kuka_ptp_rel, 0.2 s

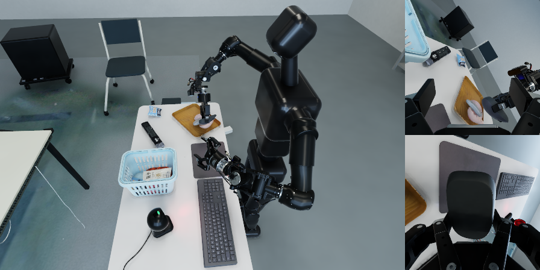R joints 94 -42 -39 78 -45 42 27, 347 -167 172, -2 63 -78, -19 76 62, 65. L joints -6 31 -69 -103 -96 25 11, 396 109 265, 61 -79 -10, -41 -42 81, 87. Camera 409 851 1079, -3 -71 -71, -100 5 0

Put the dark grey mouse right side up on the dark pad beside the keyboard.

R: PTP_REL {A1 -3.46, A2 -0.47, A3 1.50, A4 0.86, A5 -0.28, A6 -2.18, A7 5.65}
R: GRIP(23.5)
L: PTP_REL {A1 2.54, A2 -1.95, A3 2.63, A4 3.23, A5 -4.67, A6 4.10, A7 6.36}
